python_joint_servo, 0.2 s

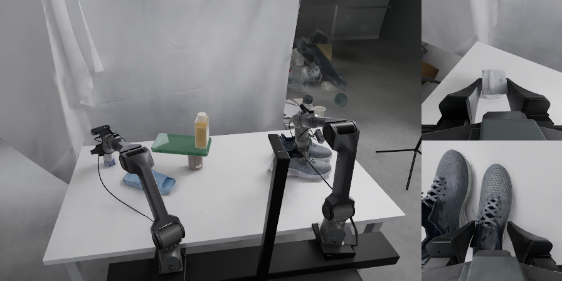R joints 19 105 -74 -15 61 111, 367 -333 98, 11 -22 -97, -97 18 -15, 70. L joints 26 135 -112 -7 23 6, 579 569 90, 68 30 -66, 41 -91 0, 45. Camera -656 272 932, 82 -14 -56, -17 -99 0
right.servo_j([0.334, 1.835, -1.286, -0.256, 1.060, 1.936])
right.gripper.move(0.070)
left.servo_j([0.454, 2.360, -1.951, -0.122, 0.405, 0.098])
left.gripper.move(0.045)

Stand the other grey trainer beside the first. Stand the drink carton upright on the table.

right.servo_j([0.300, 1.864, -1.298, -0.296, 1.012, 1.987])
right.gripper.move(0.063)
left.servo_j([0.460, 2.368, -1.948, -0.171, 0.349, 0.140])
left.gripper.move(0.038)
